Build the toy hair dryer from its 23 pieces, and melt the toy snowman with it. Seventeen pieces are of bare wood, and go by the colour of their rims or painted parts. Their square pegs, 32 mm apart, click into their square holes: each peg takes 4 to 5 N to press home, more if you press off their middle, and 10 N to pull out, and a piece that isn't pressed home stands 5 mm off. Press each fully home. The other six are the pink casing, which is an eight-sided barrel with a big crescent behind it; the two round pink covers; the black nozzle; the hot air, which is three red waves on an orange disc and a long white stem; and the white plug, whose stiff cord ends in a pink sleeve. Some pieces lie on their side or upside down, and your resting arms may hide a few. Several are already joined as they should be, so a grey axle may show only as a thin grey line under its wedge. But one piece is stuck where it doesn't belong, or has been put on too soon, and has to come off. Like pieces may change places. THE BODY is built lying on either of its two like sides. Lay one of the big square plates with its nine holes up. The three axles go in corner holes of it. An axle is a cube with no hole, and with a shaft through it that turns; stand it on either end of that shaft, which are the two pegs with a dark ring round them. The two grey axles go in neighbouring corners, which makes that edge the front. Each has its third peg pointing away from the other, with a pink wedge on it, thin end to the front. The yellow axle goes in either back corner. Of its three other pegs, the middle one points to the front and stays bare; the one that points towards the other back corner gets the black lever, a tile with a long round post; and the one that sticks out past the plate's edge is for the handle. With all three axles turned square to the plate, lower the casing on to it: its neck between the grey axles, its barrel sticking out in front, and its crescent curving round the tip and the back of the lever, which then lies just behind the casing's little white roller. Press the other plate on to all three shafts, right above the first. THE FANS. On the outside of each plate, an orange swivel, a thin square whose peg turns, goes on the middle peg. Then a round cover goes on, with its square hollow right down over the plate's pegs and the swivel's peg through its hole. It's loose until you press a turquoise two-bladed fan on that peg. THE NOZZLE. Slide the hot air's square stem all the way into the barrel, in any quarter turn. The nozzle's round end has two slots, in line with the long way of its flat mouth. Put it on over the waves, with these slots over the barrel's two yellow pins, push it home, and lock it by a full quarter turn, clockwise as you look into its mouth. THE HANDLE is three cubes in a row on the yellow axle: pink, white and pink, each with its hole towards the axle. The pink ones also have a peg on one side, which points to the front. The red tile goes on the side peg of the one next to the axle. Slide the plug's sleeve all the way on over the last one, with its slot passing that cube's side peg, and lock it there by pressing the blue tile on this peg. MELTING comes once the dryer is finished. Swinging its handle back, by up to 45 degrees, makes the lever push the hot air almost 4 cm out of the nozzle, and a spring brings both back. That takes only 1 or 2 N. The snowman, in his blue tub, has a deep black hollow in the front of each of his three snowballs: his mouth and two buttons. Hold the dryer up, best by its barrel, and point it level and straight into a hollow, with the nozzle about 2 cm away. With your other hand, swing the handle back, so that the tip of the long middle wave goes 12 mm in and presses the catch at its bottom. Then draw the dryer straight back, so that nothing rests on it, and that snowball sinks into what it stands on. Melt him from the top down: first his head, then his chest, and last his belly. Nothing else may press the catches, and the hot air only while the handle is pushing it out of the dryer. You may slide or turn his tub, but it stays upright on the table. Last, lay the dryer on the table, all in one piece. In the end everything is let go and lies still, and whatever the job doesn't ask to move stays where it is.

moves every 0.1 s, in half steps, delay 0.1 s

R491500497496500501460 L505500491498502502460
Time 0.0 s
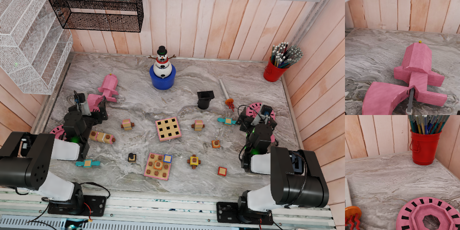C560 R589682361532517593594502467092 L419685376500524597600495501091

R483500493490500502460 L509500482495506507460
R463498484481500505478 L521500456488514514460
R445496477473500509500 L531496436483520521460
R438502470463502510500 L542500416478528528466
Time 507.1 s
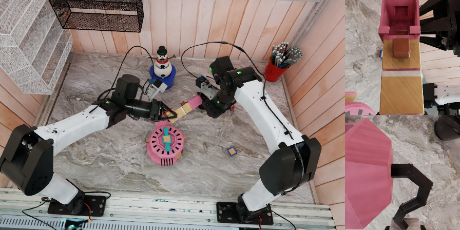C560 R539668351487598518580500560023 L504660343594533495529412464031

R507496505
R503496504
R503496504
R503496504
R503496504
R503496504
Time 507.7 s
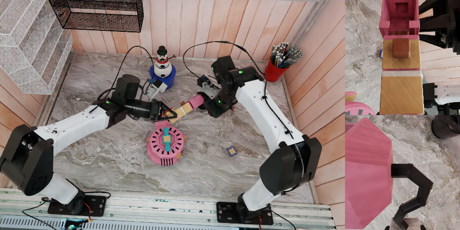C560 R540668352487598518580500559023 L504660343594533495529412464031

R501496504
R498496502
R498496502
R498496502
R498496502
R498496502
R498496502
R498496502
R498496502
R500496502
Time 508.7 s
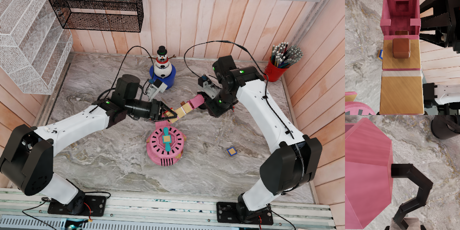C560 R540668352487598518581500559023 L504660343594533495529412464031

hold
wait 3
R506502501
R514504502500500498490
R513504502
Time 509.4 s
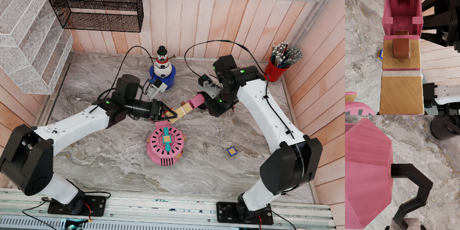C560 R540667352487597518581500559023 L504660343594533495529412464031

R508504499
R502502498
R500502500
hold
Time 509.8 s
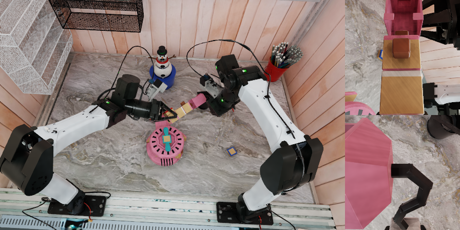C560 R542667352487598518581500559023 L504660343594533495529412464031

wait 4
R491500497500498500490
R485500495500496500490
R481500493500494500490
R476500492500492500490
R472500491500490500490
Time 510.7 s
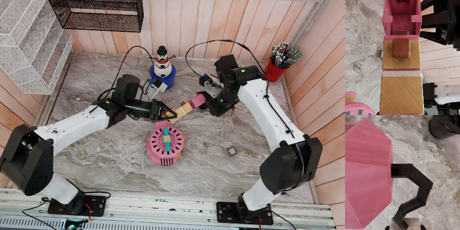C560 R540668352487598517580500561023 L504660343594533495529412464031

R472500491500490500490
R481500493500494500490
R489500496
R492500499
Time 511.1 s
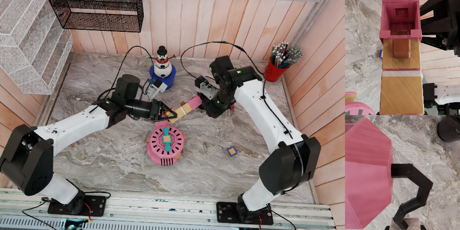C560 R538668351486598517578500563023 L504660343594533495529412464031

R492500499
R492500499
R492498499
R492500499
R492500499
R492500499
R492500499
R492500499
R492500499
R492500499
R492500499
R492500499
R490500492499500506490 L501496506
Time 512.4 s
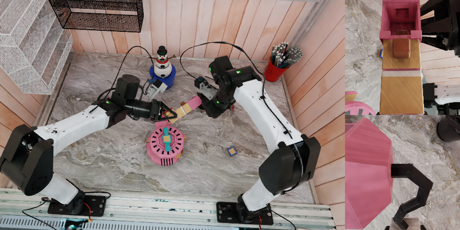C560 R538668351487598517577499563023 L504660343594534495530412464031

R487502484497502509490 L502494510506498499490
R475502474496500511490 L504492513508496499490
R465502463494498511490 L505490517510496498490
R461500460494496511490 L507488515510496496490
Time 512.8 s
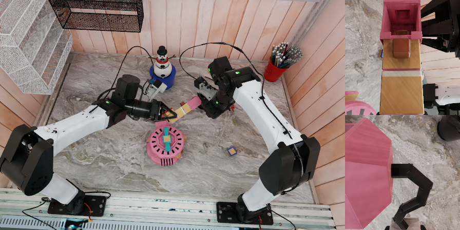C560 R537668350488598517579499561023 L504661343594534495531412465031

R456498457492496514490 L507486515510496496490
R454498455491490516490 L507486515511496496490
R450498456491484518490 L507486515511498496490
R447496454493482516490 L509486515513498496490
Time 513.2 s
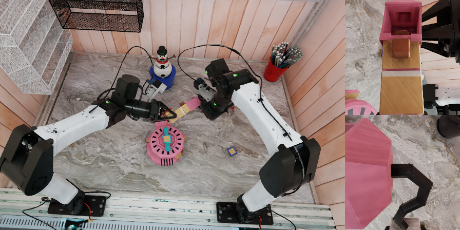C560 R536668350489598518581498558023 L504661344594535495531411466031

R443496451494480513490 L509484515513498496490
R440494445494482513490 L509484515513498494490
R435494442493484516490 L511482514515498493490
R435496442489482520490 L511482514515498493490
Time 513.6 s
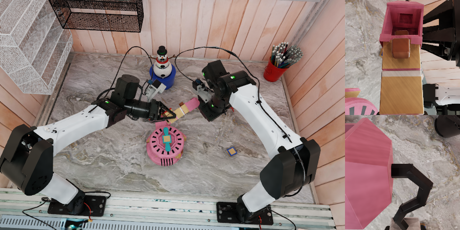C560 R536668349493598520582494556023 L503661344594535495532411467031

R436498446486480525490 L513482516515498495490
R446498457488480522490 L510486510513500496490
R456496467491482518490 L509488505511500496490
R458496471493484517490 L509490503510502496490
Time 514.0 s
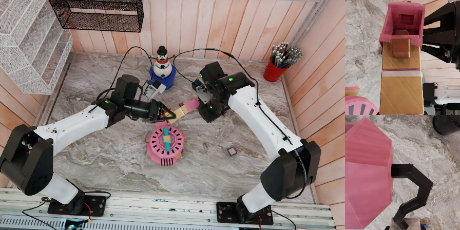C560 R535668348495598521583492555023 L503661343594535494531411468031

R463496474495486515490 L508490501510502496490
R463496474495486515490 L508490501510502496490
R461496474495486517490 L508490501510502496490
R461496474495486517490 L508490501510502496490
R461496474495486517490 L508490501510502496490
R461496474495486517490 L508490501510502496490
R461496474495486517490 L508492501510502496490
R461496474495486517490 L508490501510502496490
R461496474495486517490 L508490501510502496490
R461496474495486517490 L508490501510502496490
R461496474495486517490 L508490501510502496490
R461496474495486517490 L508490501510502496490
R461496474495486517490 L508490501510502496490
R461496474495486517490 L508490501510502496490
R500500500500500500490 L500500500500500500490
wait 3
R496504501495496507490
R496506501492492512490
R492510503487486518490
R492514503482484525490
R490512502484484523490
R492510499487488520490
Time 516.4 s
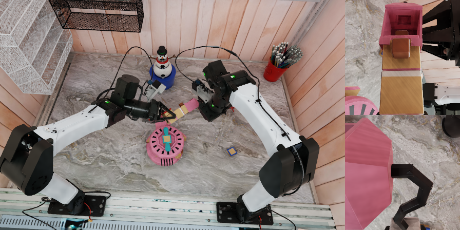C560 R535670349487598516581501559023 L503662343593535495532411468031

R496504499494492511490
R500500498497498505490
R504500501
R509500503
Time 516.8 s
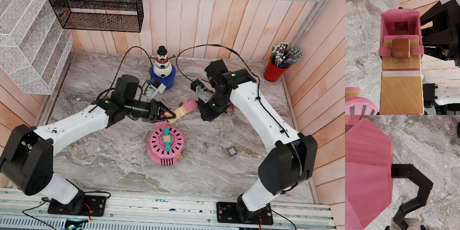C560 R533670348481597512578508562023 L503662344593535495532411468031

R509500503
R509500503
R509500503
R509500503
R509500503
R507500503
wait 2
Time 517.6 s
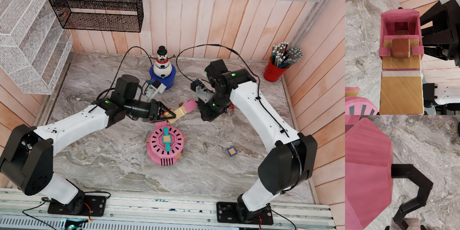C560 R533670348481598511578508562023 L503661343593535495532411468031

hold
hold
hold
hold
hold
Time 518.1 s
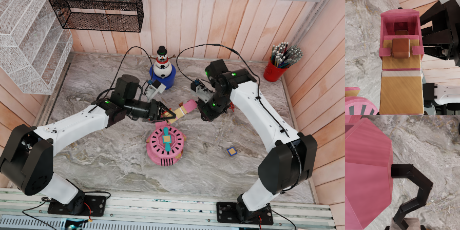C560 R533670348480597511578509562023 L503661343594535495532411467031

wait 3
R495498495502498498490 L501498504502500500490
R487494486 L504496510506498499490
R478492477502494498490 L504494513508496499490
R470492469500494500490 L505492517510494498490
R466492465498494502490 L505492517510496498490
R465494463497496507490 L505492517510496498490
R463494464495492509490 L505490515510496498490
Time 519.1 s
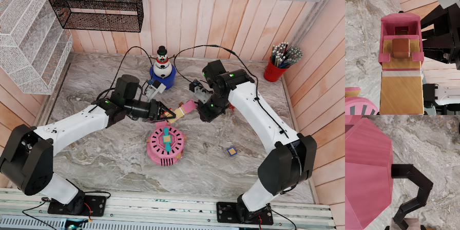C560 R532670347483598511578507562023 L503662344593535495532411468031

R461494464495488509490 L505490515510496498490
R459494462497488507490 L505490515510496498490
R457494461499486506490 L505492515510496498490
R459494462501490506490 L505490517510496496490
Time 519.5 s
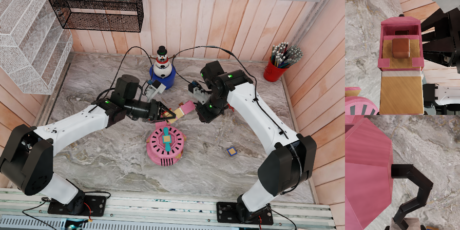C560 R531670346483598511579506561023 L503662344593535495532411468031

R459494462499492506490 L505490517510496496490
R467496473501494506490 L504494511506498499490
R477498484501494504490 L503498506502498500490
R480500487501494504490 L502498502
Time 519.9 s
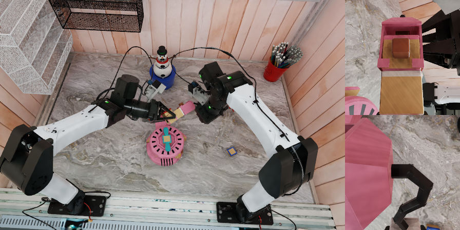C560 R531669346485598513580504560023 L503661343594535494531411467031

R482500489503496504490 L502500500500500500490
R482500489
R482500489
R482500489
R482500489
R484500489
R484498491500494502490
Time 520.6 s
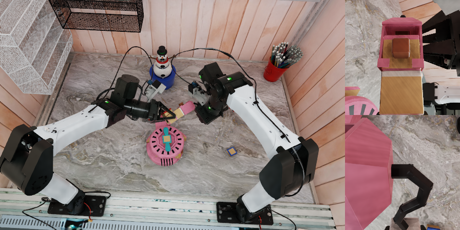C560 R531670345486598515581503559023 L503661343594535494531411467031

R484498491498494502490
R484498491498494502490
R484498491499492504490
R484498493499492504490
R484498493499492504490
R484498493499492504490
R484498493499492504490
R484498493499492504490
R484498493499492504490
R484498493499494504490
R482498489496488503490
R478498488496482503490 L503498504502500500490
R470498479495480505490 L506496509506498499490
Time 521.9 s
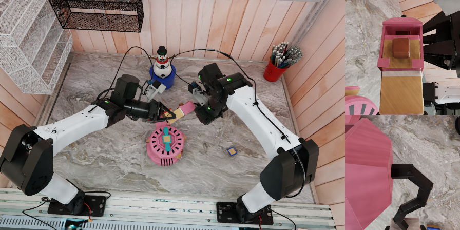C560 R531670345486598515581502558023 L503662343593535494531411467031

R460496470491476508490 L507492515510496498490
R458496469490474512490 L507490517510494498490
R455496465486472515490 L507490519512494498490
R455498465485470517490 L507490519512494498490
R455498465485470519490 L507490519512494498490
